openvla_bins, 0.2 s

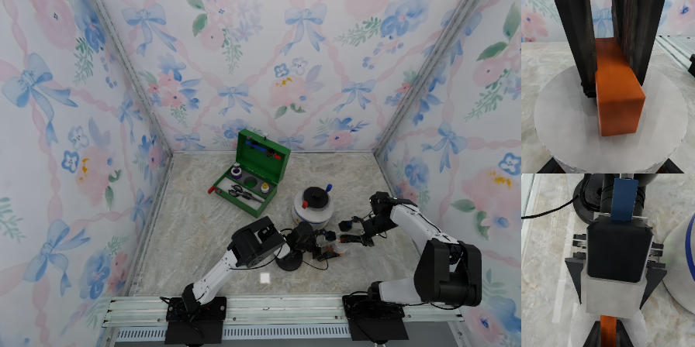R 314 249 818, -61 54 58, -9 -77 63, 12. L 301 298 879, 97 19 18, -4 78 -62, 64. Camera 902, 1 -61 -79

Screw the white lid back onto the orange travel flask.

129 128 128 128 147 152 1 128 128 128 126 128 128 160
